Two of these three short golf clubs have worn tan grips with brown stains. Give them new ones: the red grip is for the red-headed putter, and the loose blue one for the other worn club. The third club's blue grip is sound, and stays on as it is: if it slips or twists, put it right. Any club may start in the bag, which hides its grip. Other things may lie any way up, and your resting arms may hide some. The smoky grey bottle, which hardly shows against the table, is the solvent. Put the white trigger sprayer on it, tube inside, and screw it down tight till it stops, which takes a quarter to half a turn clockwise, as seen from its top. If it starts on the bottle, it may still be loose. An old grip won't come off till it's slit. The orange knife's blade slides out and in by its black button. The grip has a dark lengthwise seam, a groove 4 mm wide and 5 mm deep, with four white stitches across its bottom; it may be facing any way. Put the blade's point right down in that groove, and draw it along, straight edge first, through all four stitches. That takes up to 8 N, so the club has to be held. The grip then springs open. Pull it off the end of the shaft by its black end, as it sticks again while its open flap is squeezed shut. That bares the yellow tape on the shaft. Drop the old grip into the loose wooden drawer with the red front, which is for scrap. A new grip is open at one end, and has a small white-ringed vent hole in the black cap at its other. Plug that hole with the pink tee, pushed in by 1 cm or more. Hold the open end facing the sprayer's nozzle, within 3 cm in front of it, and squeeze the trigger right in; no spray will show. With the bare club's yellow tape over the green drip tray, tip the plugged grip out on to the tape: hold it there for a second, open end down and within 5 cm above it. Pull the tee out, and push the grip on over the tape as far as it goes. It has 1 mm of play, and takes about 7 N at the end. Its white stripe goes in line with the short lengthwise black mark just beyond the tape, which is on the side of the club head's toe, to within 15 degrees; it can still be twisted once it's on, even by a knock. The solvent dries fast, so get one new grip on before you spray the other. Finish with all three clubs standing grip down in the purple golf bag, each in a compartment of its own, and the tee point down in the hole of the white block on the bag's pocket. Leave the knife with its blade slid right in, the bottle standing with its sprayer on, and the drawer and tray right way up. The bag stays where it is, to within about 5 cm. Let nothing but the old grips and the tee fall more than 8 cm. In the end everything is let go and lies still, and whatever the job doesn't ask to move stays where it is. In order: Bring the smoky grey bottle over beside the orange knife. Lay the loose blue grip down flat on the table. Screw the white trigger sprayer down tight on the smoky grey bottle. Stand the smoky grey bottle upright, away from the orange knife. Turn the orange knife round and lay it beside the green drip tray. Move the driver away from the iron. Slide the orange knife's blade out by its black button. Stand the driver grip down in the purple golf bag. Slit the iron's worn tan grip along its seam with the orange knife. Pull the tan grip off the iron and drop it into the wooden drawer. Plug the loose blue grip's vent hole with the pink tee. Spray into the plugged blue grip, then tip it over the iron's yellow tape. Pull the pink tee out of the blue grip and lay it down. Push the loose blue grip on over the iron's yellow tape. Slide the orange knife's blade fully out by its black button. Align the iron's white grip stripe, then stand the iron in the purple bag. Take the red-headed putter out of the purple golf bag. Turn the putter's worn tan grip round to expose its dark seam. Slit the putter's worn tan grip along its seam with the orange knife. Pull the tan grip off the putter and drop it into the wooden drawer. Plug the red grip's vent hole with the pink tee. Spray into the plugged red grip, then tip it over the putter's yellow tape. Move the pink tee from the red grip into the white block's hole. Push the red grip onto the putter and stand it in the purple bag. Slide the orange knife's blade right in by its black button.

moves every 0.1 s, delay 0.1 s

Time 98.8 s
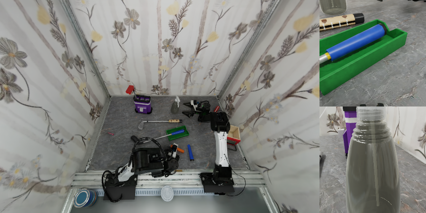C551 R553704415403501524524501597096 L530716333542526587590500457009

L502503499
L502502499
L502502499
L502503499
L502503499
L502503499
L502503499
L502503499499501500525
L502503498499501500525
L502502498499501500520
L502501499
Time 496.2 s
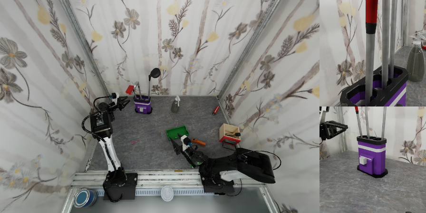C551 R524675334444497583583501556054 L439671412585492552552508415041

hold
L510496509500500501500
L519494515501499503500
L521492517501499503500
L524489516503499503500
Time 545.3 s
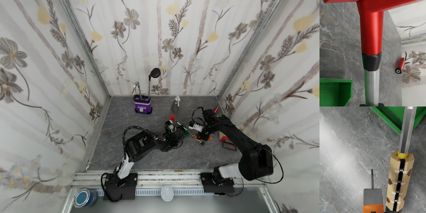C551 R569696342482598501554509583017 L545702368546534582546412510010

R514492506495507479490 L499512499
R513493505497506482490 L499513499
R512494503498505486490 L500513499
R509494504499503488490 L499513499
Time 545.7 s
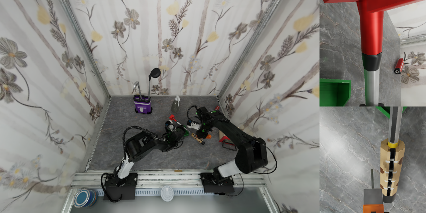C551 R571695342500600497559503580017 L545701368546533582546412510010

R507495506500502491490 L499513499
R506495506500502492490 L499513499
R505495506500502494490 L499514499
R504495506500501495490 L499513499
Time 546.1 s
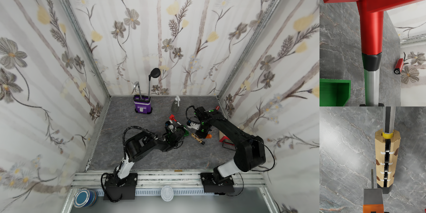C551 R573695342507600496561499579017 L545701368546533582546412510010

R503496506501501496490 L499512499
R503496506501500496490 L499510500
R502497506501500497490 L499510500
R502497506 L499510500
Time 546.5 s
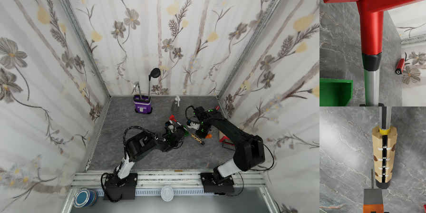C551 R573694342509600496561498579017 L545702368546534582546412510010

R501497506 L500510500
R501497506 L500510500
R501497506 L500508499
R501497506 L500505499
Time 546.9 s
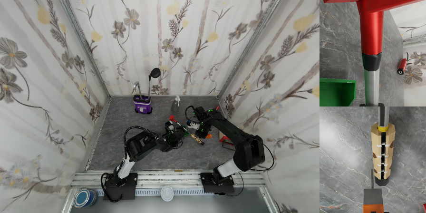C551 R573694342509600496561498579017 L545704368545534582547412511010

R501497506 L500504500
R501497506 L500504500
R501498503 L500504500
L500504500
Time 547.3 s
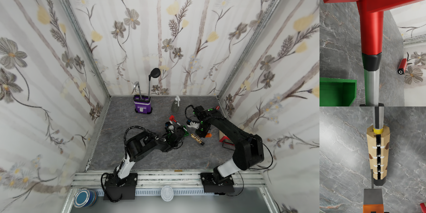C551 R573694344510599497561497579017 L545704368545534582547413511010

L500504500
L500504500
L500504500
L500503500
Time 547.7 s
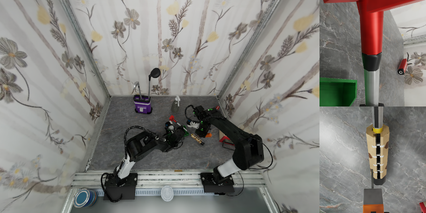C551 R573694344510599496561497579017 L545704368545534582547412511010

L500503500
L500503500
L500503500
L500503500
L500502500
L500502500
L500502500
L500502500
L500502500
L500502500
R498503504 L500502500
R495506507500499499490 L500502500
R495506507 L499502500
